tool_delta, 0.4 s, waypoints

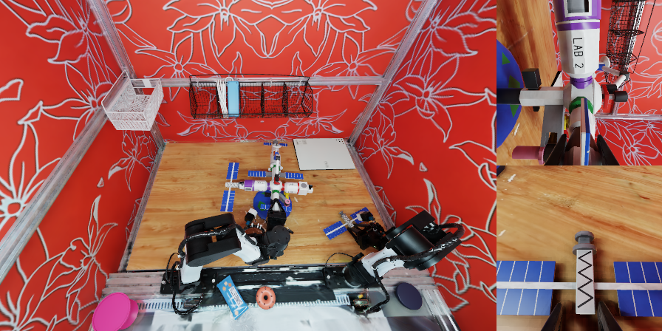R 465 850 352, -37 58 73, 89 0 45, 33. L 114 709 393, 10 4 99, 2 -100 3, 28. Camera 863, 0 77 64, 100 -1 0

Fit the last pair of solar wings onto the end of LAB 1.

R508505504498504500499 L501499503499499497472
